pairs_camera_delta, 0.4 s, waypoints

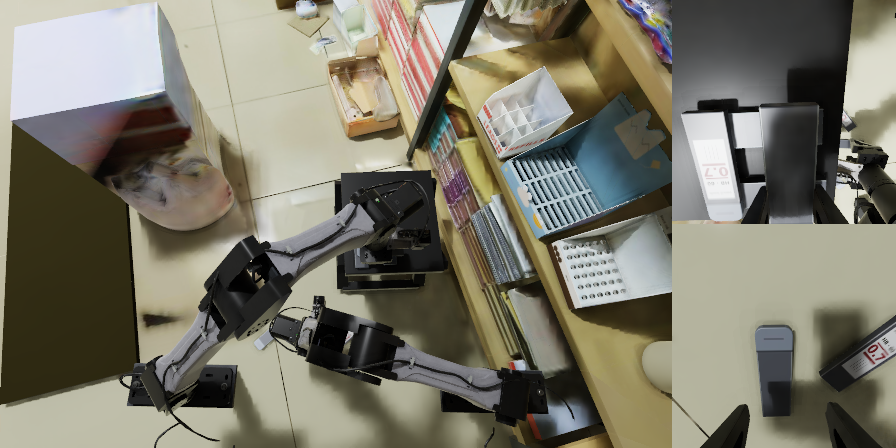R -50 333 1048, 3 34 94, 100 4 -4, 56. L 93 58 842, 14 32 94, 1 94 -33, 31. Camera 1158, 0 -33 -94

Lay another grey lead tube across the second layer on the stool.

R: position x=-6 y=+5 z=-1 rotation rx=+0.0 ry=-0.3 rz=+0.8 grip=+1 | L: position x=-2 y=+0 z=-4 rotation rx=+0.1 ry=-1.3 rz=-0.6 grip=-31
